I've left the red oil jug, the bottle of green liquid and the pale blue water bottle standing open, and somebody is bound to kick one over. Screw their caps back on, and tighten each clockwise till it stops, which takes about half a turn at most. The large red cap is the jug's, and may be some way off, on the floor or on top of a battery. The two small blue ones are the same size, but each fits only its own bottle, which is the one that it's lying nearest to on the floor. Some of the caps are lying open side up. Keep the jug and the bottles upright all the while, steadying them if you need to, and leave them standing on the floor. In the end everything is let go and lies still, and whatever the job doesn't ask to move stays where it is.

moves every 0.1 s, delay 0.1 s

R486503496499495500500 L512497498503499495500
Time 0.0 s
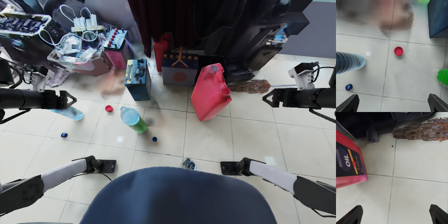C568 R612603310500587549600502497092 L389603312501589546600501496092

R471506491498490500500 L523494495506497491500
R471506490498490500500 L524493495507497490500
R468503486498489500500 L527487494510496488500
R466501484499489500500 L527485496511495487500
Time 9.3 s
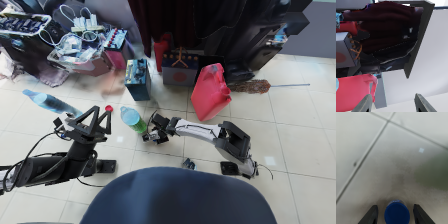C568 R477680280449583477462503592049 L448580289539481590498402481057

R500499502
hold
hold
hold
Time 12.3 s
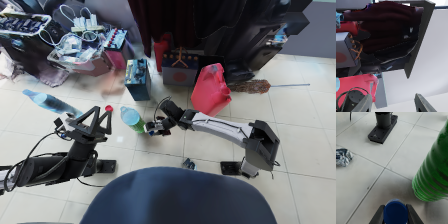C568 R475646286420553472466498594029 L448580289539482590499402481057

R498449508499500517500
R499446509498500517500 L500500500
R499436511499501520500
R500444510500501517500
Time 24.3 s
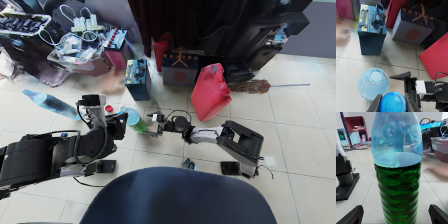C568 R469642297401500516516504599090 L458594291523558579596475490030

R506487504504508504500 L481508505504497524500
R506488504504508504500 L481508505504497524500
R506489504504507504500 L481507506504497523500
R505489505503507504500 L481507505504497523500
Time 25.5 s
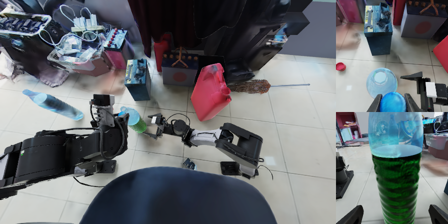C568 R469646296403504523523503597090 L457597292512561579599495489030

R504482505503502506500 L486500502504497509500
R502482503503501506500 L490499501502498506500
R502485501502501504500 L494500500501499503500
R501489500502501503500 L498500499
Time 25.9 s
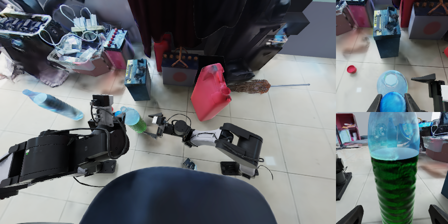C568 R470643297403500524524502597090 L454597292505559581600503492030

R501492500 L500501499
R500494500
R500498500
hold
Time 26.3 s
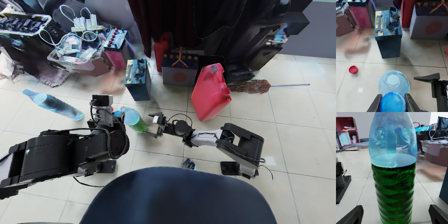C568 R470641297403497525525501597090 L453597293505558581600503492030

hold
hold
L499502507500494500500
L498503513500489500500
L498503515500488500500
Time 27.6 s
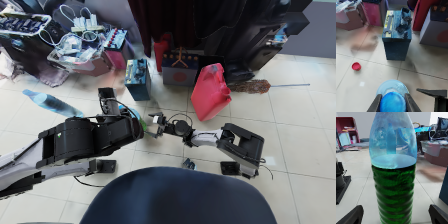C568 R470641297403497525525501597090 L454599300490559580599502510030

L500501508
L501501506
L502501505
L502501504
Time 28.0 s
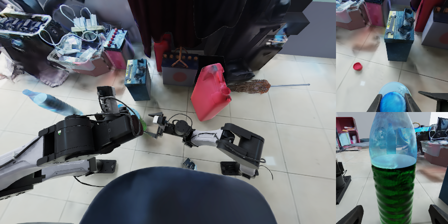C568 R470641297403497525525501597090 L453599300489559580599502512030

L502501504
L502501504
L502501504
L501501503
L501500502
hold
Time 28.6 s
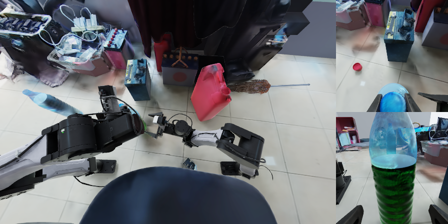C568 R470641297403497525525501597090 L454599301489559580599502512030

hold
hold
L499505500
L499510500
L499515500
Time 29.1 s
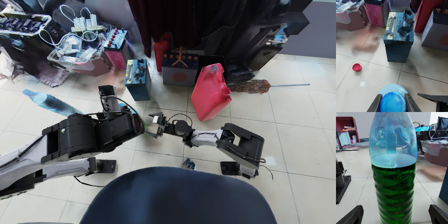C568 R470641297403498525525501597090 L454600302488558580599503512030

L499515499
L505512498498508499500
L511504498499517496500
L513505496497524497500
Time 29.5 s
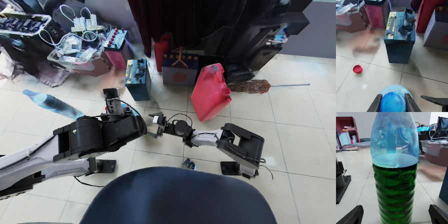C568 R470641297403498525525501597090 L454603303490555583600505509030

L515505496496528498500
L518505495495530498500
L519505495496532499500
L519506492496533499500
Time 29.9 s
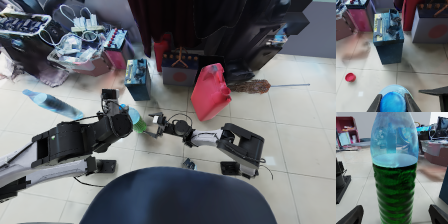C568 R470641297403498525525501597090 L454603303509556582599505486030

L518507490496535499500
L518507488496536499500
L518508487496537499500
L518508485496537500500
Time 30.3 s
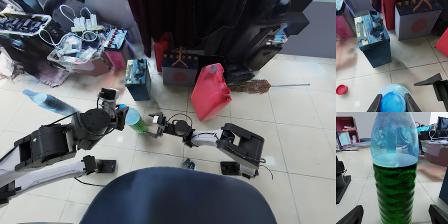C568 R470641297403498525525501597090 L455603303530557577592503461030

L517508484496537500500
L516508482496537501500
L516509481497538500500
L515509480497539500500
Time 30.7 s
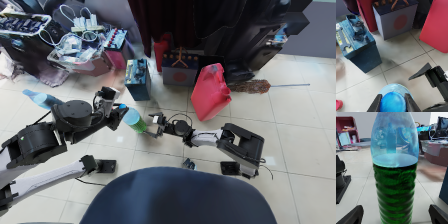C568 R470641297403498525525501597090 L455603302549558565579503438030

L514509479497539500500
L512509479497539500500
L511509478496539500500
L510508478496538499500
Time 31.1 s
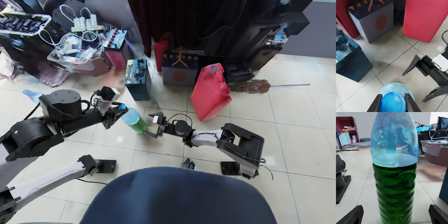C568 R470641297403498525525501597090 L455604302565558549558503418030

L509506477496538499500
L507505476496538499500
L505506476495537499500
L504505478495537499500
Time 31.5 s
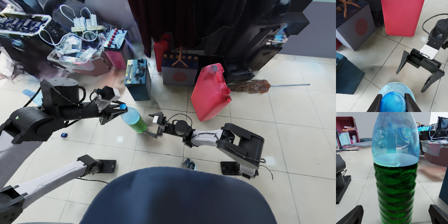C568 R470641297403498525525501597090 L456604302576559528531504405030

L503504480495536498500
L503503483494533498500
L502503484495530498500
L501503485495526498500
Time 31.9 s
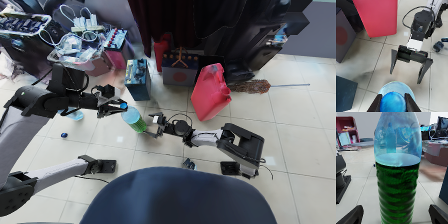C568 R470641297403498525525501597090 L456604303580560504503503400030

L500503484495519498500
L500503483495512498500
L500503484495507498500
L501503488494504498500
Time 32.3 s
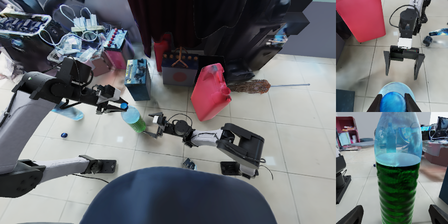C568 R470641297403498525525501597090 L456604302580560494489505401030

L501502490494503498500
L501502491493502499500
L501502492494502499500
L502502494495501499500
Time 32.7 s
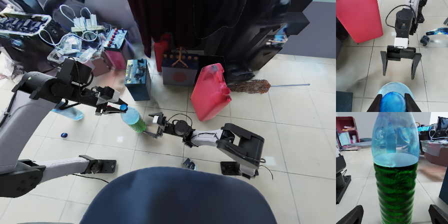C568 R470641297403498525525501597090 L456605301580559491487503401030

L501502496496501499500
L501502497497500500500
L501502497497500500500
L500502497
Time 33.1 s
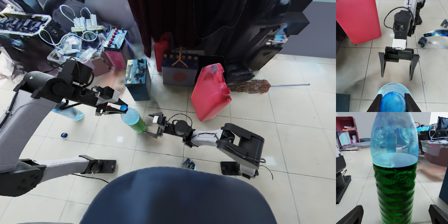C568 R470641297403498525525501597090 L456605300581558490487502401030

L500502497
L500502498
L500502498
hold
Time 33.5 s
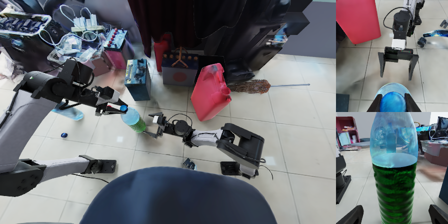C568 R470641297403498525525501597090 L456604300581558489486501401030

hold
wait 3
L500499500499500501505
L500498500
L500498500499500501536
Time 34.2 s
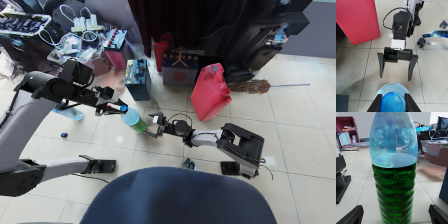C568 R470641297403498525525501597090 L456604300581558489486500401030

L500498500500499501536
L500494501502500499522
L502488501505500497500
L502486501506500496500
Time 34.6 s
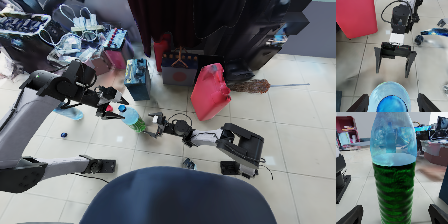C568 R470641297403498525525501597090 L456608300579560486487494401065

L503487501506501496500
L503486507506492497500
L503486512506484497500
L502488513505478498500
L501495515503474499500
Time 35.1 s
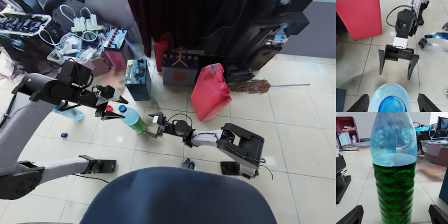C568 R470641297403498525525501597090 L455604299581559497498497400065

L500498518502472499500
L500499521502470499500
L499498520503469499500
L497497520503469499500
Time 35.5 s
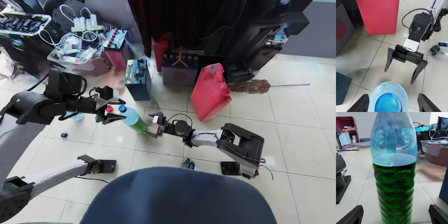C568 R470641297403498525525501597090 L455605300578560516523496403065

L495497520504468499500
L494497521504467499500
L494497520505467499500
L492495521505466499500
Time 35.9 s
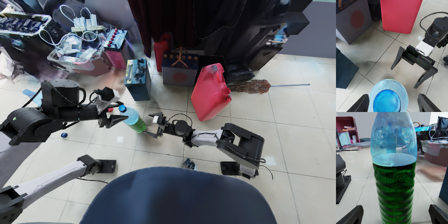C568 R470641297403498525525501597090 L455606299570562534547497412065

L491494521506465499500
L490493521506464499500
L490493520506464498500
L489492519506464498500
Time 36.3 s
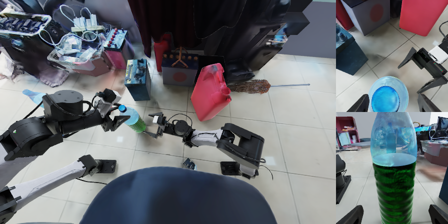C568 R470641297403498525525501597090 L454606299557564551568499426065

L488492518507463497500
L487492517507463498500
L486493516506462498500
L486494515505462499500
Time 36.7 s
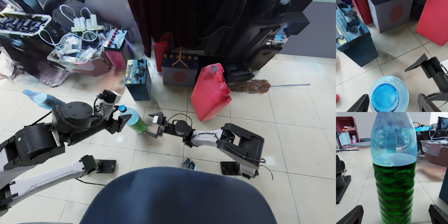C568 R470641297403498525525501597090 L454607299540564566585501447065

L486491514506462499500
L485489512507462498500
L487489511508462499500
L489489510507463499500
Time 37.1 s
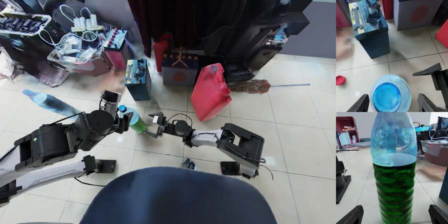C568 R470641297403498525525501597090 L454607299519564574597502474065

L492490509508466500495
L492491508508469500495
L492492507508473501492
L490492507508480501495
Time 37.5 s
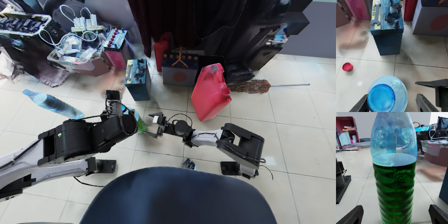C568 R470641297403498525525501597090 L456606300498564577600502501059

L490492506507487502500
L492492505507492502500
L494492506507495503500
L496493506507496503500
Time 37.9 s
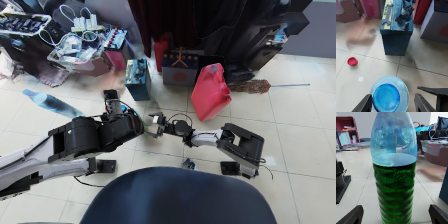C568 R470641297403498525525501597090 L454606300492563577599500510057

L497493506507497504500
L498494506506498503500
L498494505505499503500
L498495503503499501500
